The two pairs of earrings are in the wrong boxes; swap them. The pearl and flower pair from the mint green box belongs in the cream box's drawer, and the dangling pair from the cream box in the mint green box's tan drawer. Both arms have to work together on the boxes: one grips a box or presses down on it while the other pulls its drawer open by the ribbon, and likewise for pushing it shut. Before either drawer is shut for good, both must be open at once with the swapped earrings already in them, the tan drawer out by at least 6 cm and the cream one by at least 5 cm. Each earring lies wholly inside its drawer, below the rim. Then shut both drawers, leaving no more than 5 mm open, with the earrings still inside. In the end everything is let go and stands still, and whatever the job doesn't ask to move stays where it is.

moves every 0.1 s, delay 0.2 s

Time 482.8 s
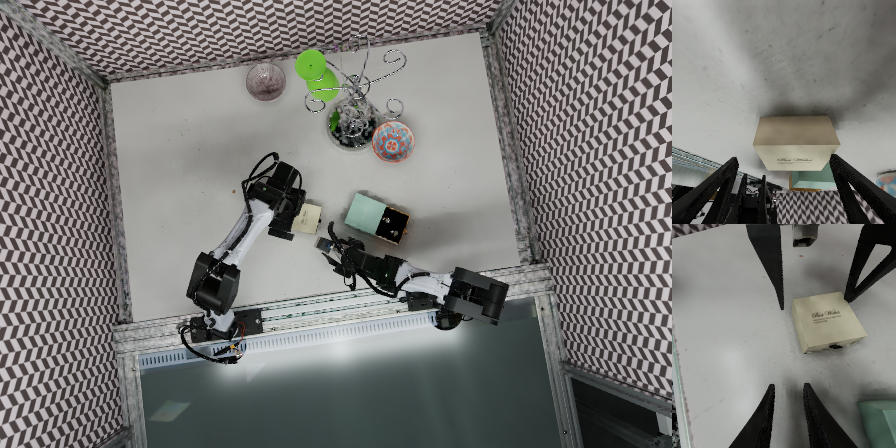C584 R491863270431566530541502591029 L471862290528595488526504596094

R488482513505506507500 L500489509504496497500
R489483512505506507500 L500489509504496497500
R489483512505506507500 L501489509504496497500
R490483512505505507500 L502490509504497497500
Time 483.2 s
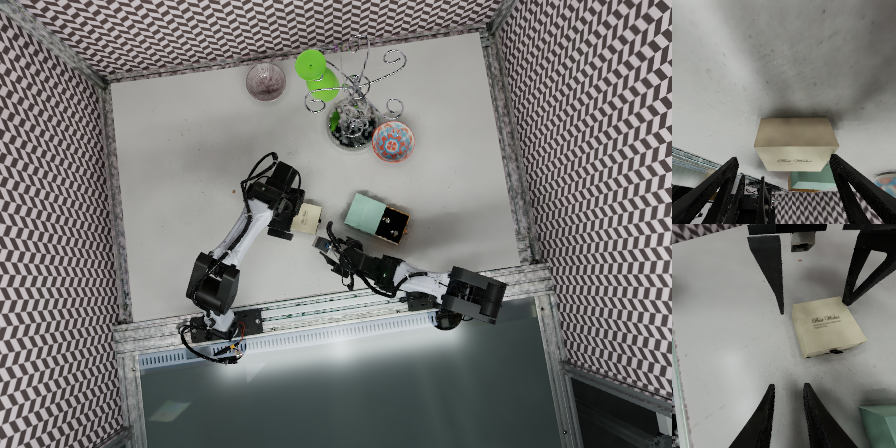C584 R489863270430565531542502591029 L471861290527595489525504597094

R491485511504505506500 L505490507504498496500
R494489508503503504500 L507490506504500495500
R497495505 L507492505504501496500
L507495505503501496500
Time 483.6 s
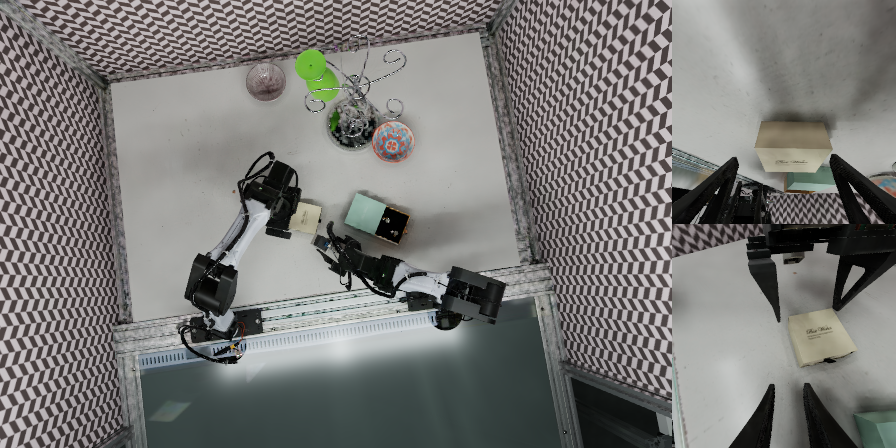C584 R487859273428560536545501589029 L469861291527596491521504598094

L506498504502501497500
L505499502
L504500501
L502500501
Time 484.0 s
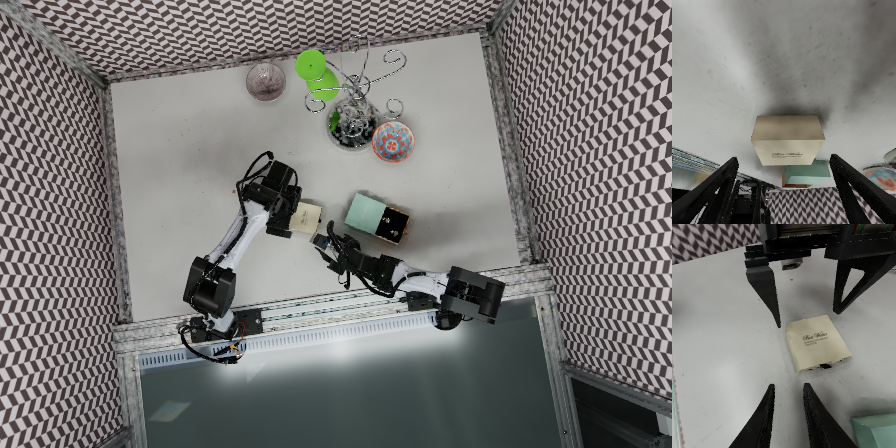C584 R486858274428558537546500589029 L470859292529596493521501598094

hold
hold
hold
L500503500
